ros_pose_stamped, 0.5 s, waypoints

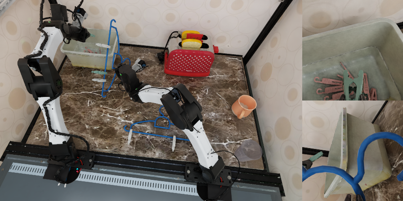R 460 161 139, 86 47 -21, -5 -33 -94, 6. L 588 354 206, 72 -24 -65, -31 -95 1, 15. Camera -148 -47 837, 51 3 -86, 11 -99 3
right_pose: {position: {x: 0.4598, y: 0.1606, z: 0.1393}, orientation: {x: -0.717, y: 0.301, z: -0.391, w: 0.493}}
right_gripper: {position: 0.0065}
left_pose: {position: {x: 0.5885, y: 0.3544, z: 0.2059}, orientation: {x: 0.898, y: -0.140, z: 0.411, w: 0.071}}
left_gripper: {position: 0.0147}

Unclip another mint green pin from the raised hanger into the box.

right_gripper: {position: 0.0000}
left_pose: {position: {x: 0.5609, y: 0.3531, z: 0.2129}, orientation: {x: 0.898, y: -0.140, z: 0.408, w: 0.089}}
left_gripper: {position: 0.0842}
